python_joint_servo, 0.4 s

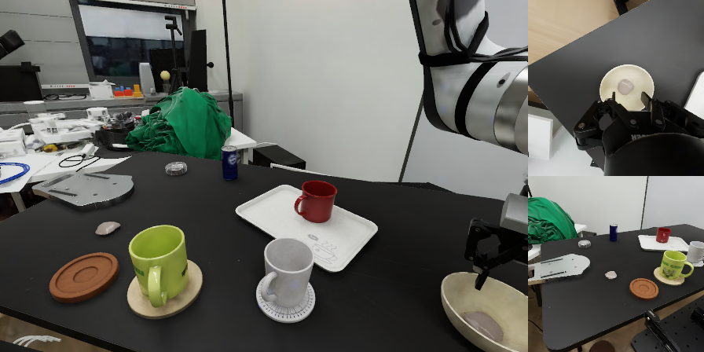R joints -44 44 -14 -98 16 142 -39, 363 -561 87, -1 0 -100, 46 89 -1, 62. Camera 33 -261 392, 89 17 -43, 20 -98 3
arm.servo_j([-0.776, 0.773, -0.240, -1.718, 0.271, 2.474, -0.679])
arm.gripper.move(0.062)

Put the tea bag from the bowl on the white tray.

arm.servo_j([-0.782, 0.790, -0.233, -1.693, 0.271, 2.464, -0.669])
